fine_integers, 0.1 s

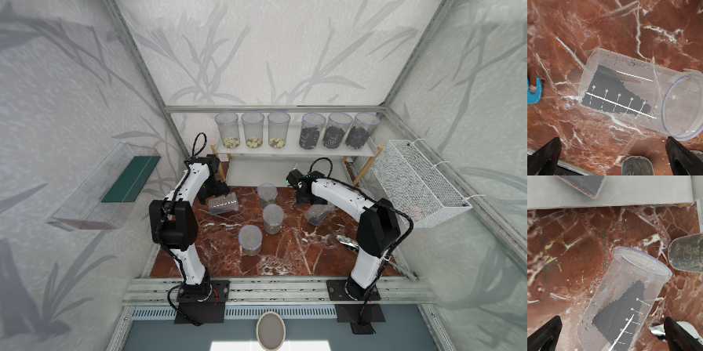R 356 -189 122, 30 -44 -85, -24 -89 39, 93. L 355 293 133, -1 5 -100, 53 -84 -5, 93. Camera -53 61 802, 64 0 -77, -1 -100 0
35623,-18872,12222,26505,-2381,4817,9256,35452,29303,13301,-29711,-8621,-13,9296

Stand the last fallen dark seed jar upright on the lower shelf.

36599,-19092,12440,25761,-1294,5088,9360,35155,29126,13198,-30003,-5694,-8,9360
